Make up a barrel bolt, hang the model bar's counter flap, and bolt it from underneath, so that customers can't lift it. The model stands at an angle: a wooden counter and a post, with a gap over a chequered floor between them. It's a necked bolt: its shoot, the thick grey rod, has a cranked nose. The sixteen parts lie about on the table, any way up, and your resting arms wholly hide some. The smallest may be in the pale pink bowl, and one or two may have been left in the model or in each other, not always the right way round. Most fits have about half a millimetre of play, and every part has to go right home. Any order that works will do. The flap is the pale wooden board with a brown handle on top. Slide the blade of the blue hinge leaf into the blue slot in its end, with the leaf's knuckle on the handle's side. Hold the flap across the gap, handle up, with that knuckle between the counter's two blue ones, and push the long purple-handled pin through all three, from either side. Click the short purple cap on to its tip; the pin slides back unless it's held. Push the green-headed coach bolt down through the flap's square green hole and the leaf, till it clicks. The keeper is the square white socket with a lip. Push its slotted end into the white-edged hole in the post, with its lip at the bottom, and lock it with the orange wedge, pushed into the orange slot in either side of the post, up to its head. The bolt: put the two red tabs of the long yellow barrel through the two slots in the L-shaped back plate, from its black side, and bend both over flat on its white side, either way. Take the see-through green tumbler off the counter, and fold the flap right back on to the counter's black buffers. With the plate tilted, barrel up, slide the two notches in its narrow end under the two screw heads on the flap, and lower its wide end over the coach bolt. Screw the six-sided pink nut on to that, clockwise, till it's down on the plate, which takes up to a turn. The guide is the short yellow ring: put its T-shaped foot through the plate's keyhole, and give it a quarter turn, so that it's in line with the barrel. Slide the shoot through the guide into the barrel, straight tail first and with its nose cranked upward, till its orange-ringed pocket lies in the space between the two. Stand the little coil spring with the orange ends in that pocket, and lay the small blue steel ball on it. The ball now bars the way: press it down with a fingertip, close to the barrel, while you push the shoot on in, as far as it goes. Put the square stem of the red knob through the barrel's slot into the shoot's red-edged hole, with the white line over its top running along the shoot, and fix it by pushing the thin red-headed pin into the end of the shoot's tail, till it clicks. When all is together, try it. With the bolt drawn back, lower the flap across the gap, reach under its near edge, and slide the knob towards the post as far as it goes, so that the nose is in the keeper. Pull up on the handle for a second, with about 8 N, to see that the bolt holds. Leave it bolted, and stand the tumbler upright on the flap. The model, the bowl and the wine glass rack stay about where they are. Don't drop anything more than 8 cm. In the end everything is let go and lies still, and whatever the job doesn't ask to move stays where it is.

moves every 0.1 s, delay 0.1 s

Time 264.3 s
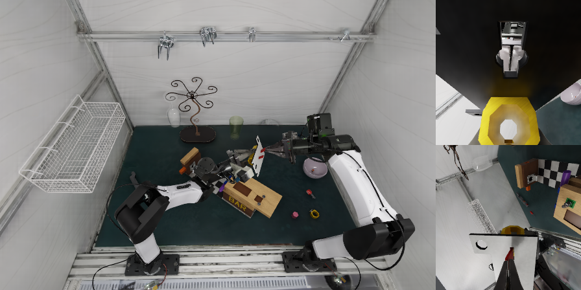C549 R545638365412543520531584456000 L538640363590470532542580458032

R499496460503499500500 L500500501
R496500468 L498498503
R492503476 L498497503
R489502490 L498497503
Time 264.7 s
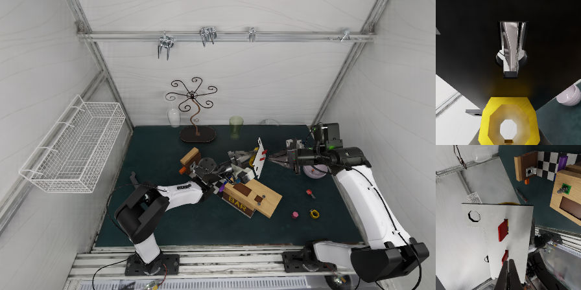C549 R546637354411541521531586459000 L539641362591471530540581457032

R488499499 L498497503
R489492505501503500500 L498497503
R491489508501503500500 L498497503
R493487509501503499500 L498497502
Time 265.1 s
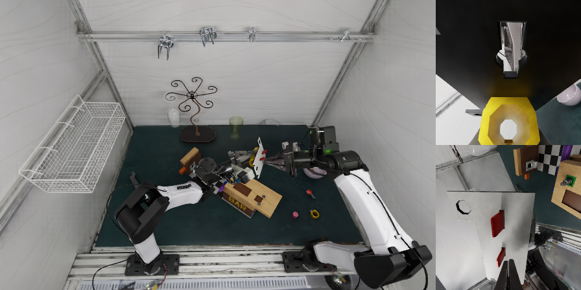C549 R542638353411541519531586459000 L539641363591471531541581457032

R493483510501503499500 L499497501
R493480509502503499500 L499498500
R493479507502503499500
R494482505502503500500 L501502498
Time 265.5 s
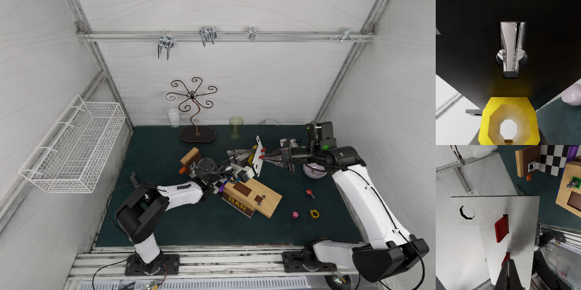C549 R541636355411542519531585458000 L538639364589468533544580459032

R496485504502502500500 L503504497499503502490
R505486502503502500500 L504506496499503502490
R511486501504502500500 L504505496499503502490
R512486500505502501500 L504505497499503502490
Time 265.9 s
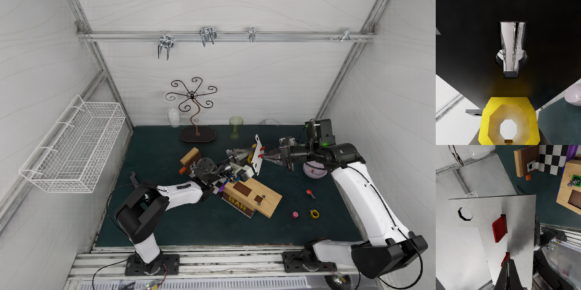C549 R540635355412543519532584455000 L537639364588468533545580460032

R512489500505501501500 L503505498
R510491497504499501500 L502502500
R510493496504499500500
R508495496503499500500 L498499504
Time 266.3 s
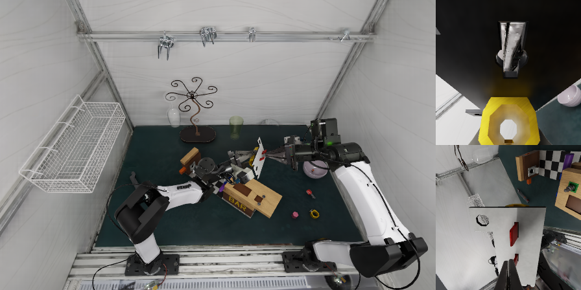C549 R544634357412542521530585456000 L539640362591470529540581457032

R507496496 L498498504
R507497496 L498498504
R507498496 L498498504
R504498496 L498499504
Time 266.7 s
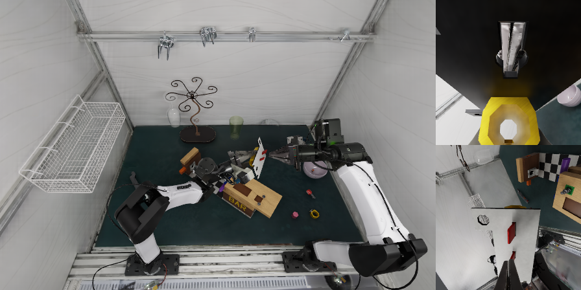C549 R547635357412542522530586458000 L539640362591470530540581457032

R502498496 L498498503
R501497496 L499498502
R501497497 L499497501
R500497497 L499497500
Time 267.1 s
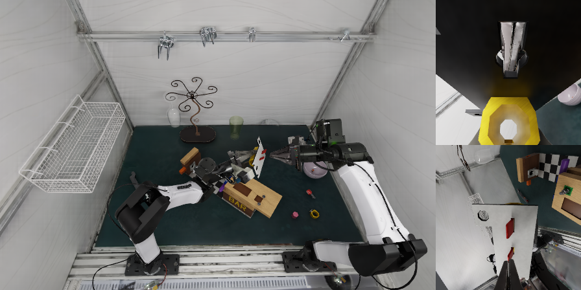C549 R548635357412541522530586459000 L539641363590470531541580457032

R500497497 L499497499
R500497498 L500498499
R500496498
R500496499
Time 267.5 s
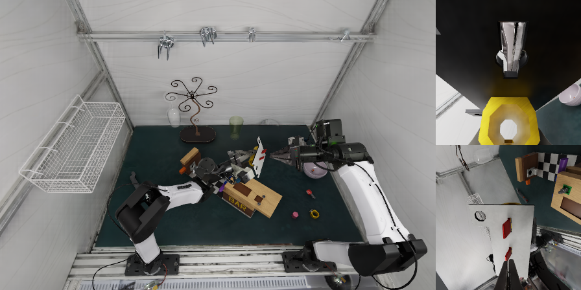C549 R548635356412542521530586458000 L539640363590470531542580458032

R500496499
R500498499
hold
hold
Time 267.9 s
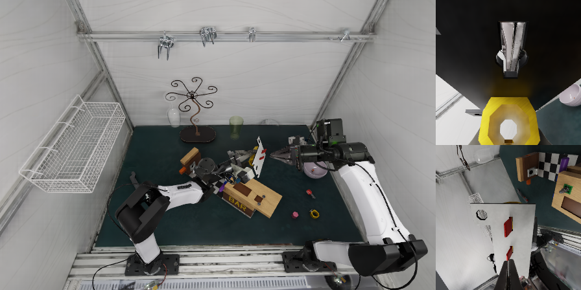C549 R548634356412541521530586458000 L539640363590469531542580458032

R502508507
R505516515
R502522519501499499500
R499526522
R493520518
R490511515
